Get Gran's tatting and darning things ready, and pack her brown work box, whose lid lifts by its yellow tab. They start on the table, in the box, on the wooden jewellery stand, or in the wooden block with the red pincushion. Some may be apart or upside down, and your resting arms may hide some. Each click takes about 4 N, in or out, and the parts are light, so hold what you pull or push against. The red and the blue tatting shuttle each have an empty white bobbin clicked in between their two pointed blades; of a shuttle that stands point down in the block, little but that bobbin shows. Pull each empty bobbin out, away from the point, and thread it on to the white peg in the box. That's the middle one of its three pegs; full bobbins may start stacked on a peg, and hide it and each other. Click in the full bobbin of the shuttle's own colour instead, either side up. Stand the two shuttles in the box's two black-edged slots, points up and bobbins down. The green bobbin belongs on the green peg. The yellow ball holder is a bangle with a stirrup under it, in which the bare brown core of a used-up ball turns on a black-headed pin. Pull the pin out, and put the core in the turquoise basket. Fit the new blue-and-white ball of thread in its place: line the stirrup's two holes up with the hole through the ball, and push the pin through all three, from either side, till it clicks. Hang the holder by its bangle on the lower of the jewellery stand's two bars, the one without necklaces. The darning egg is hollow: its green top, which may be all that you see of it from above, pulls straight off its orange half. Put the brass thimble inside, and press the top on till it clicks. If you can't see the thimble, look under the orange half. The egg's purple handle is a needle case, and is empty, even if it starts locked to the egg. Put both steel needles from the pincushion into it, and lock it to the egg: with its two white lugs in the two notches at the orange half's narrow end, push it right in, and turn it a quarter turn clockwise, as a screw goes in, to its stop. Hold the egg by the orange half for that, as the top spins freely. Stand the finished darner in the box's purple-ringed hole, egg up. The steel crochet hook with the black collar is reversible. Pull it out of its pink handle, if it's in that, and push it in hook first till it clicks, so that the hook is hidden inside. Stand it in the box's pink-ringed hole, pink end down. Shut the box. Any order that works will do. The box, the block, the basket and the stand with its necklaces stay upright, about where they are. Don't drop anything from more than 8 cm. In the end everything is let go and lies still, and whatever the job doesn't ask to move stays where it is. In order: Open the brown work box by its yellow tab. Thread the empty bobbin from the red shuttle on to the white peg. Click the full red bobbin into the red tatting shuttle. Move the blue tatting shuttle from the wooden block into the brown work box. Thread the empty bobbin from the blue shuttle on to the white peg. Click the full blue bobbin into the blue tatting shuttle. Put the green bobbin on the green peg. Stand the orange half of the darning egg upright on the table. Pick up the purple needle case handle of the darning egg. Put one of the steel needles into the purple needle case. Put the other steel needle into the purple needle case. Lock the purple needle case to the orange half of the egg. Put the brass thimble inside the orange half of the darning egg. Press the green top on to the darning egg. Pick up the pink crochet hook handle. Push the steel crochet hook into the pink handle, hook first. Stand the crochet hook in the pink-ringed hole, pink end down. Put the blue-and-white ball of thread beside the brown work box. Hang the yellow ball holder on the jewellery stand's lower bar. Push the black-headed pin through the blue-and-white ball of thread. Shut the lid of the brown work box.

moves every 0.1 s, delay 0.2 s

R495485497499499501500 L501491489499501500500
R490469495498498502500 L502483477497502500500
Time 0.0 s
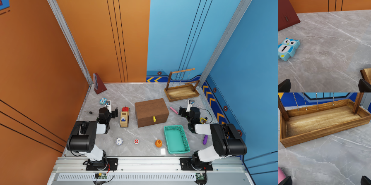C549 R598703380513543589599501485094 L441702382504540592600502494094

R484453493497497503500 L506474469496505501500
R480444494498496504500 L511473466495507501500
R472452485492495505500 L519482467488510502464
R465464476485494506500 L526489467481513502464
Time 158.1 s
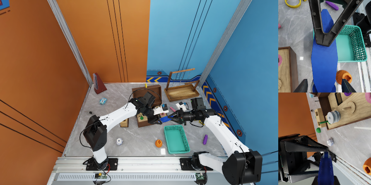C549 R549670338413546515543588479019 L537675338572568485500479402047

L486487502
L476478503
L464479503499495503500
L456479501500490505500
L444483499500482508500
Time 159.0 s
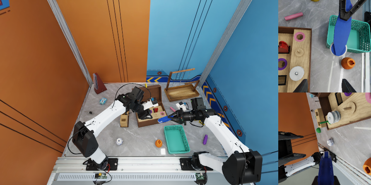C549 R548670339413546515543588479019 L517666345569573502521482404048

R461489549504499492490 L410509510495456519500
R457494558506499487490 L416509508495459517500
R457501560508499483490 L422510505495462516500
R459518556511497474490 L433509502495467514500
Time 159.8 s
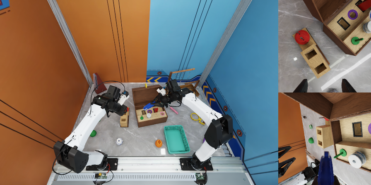C549 R521669366426566510566575496019 L472667355530588537585494447048

R501545516516495470490 L487505492498494504500
R506537513512498480490 L492504491498497503500
R507533512509499487490 L494504491498498502500
R506523510506500492490 L495504492
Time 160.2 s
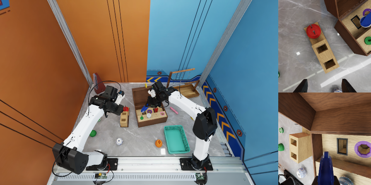C549 R515683370447584514585551512019 L467667355523589540589496456048

R504518507504500495490 L495503492
R503513506503501496490 L495503492
R502512504503501497490 L495503492
R502512503502501497490 L495503492
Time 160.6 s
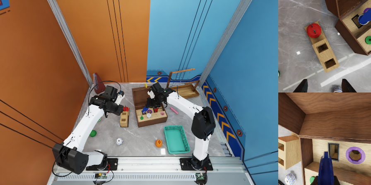C549 R517687372452586517588545515019 L467667355523589539590496456048

R502512502502501497490 L496503492
R502510502502500497490 L496503492
R502510502501500497490 L496503493
R502510502501500497490 L496503494
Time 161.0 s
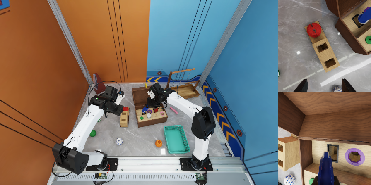C549 R517688372453586518588545516019 L466667355523589539590497456048

R502509502501501497490 L497504494
R502509502501501497490 L497503494
R502510502501501497490 L497503494
R502509502501501497490 L497503494
R502509502501501497490 L497503494
R502509502501501497490 L497503494
R502509502501501497490 L497503494
R502509502501501497490 L497503494
R501509501 L497502495
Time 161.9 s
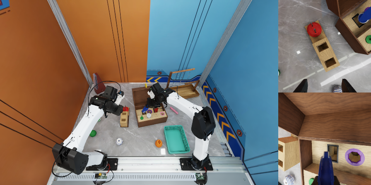C549 R517688372453586518588545516019 L466667355522589539590497456048

R501509500 L498501497
R500507500
R500504500
R500502500
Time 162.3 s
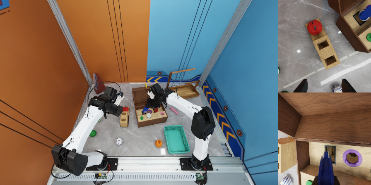C549 R517689373455587519589543516019 L466668353522590539590497457048

R500502500
R500502500
R500502500
R500502500
R500505500
R501507500
R501508500499500499490
R501508501
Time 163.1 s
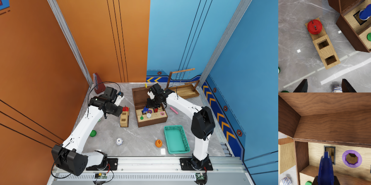C549 R517690373455587519589543516019 L465668353521590538590497457048

R501507502
R502507502
R503506502
R503506502
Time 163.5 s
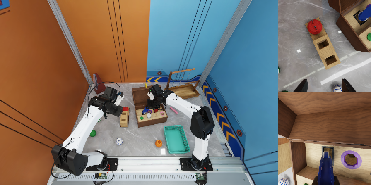C549 R517692373456588518589542515019 L465668353521590538590497457048

R504504503
R505504503
R506503502499500499490
R506502502
